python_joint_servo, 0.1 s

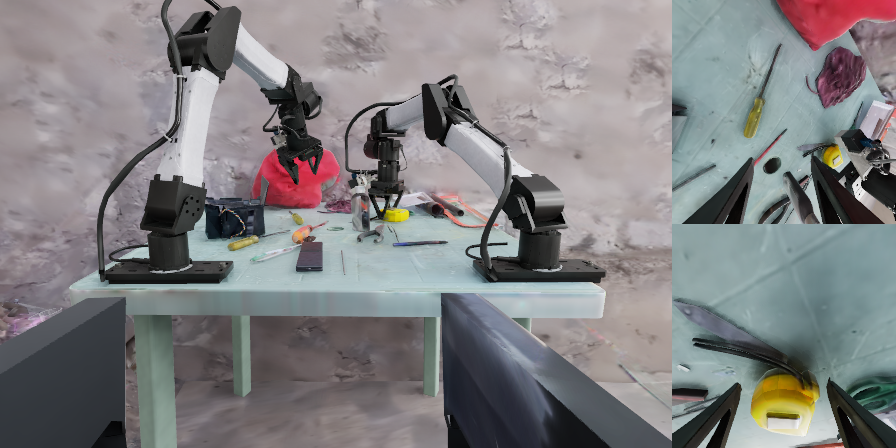R joints 23 150 139 -79 0 -40, 463 -112 24, 1 2 -100, 89 -45 0, 85. L joints -27 108 88 -42 -5 -65, 423 111 132, 46 -13 -88, 53 -75 40, 56. Camera -657 30 236, 98 0 -21, 0 -100 0
right.servo_j([0.401, 2.614, 2.424, -1.371, -0.002, -0.706])
right.gripper.move(0.085)
left.servo_j([-0.472, 1.887, 1.539, -0.732, -0.086, -1.132])
left.gripper.move(0.056)

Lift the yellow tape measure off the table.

right.servo_j([0.403, 2.631, 2.438, -1.375, -0.005, -0.699])
right.gripper.move(0.084)
left.servo_j([-0.485, 1.708, 1.363, -0.565, -0.036, -1.435])
left.gripper.move(0.057)
